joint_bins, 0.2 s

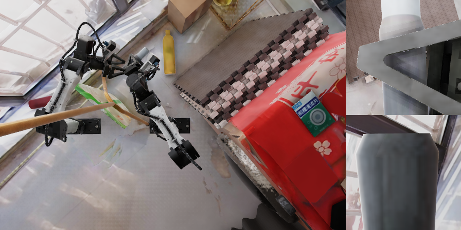R joints 34 63 39 -5 17 69, 322 -70 -375, 86 23 -45, -25 -58 -78, 31. L joints -19 94 69 -40 64 15, 282 -24 -373, -11 -91 -39, -71 -20 67, 63. Camera 158 -199 852, -7 -3 -100, 0 -100 3

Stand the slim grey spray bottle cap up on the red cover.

128 128 128 128 128 128 0 129 127 128 128 128 126 173
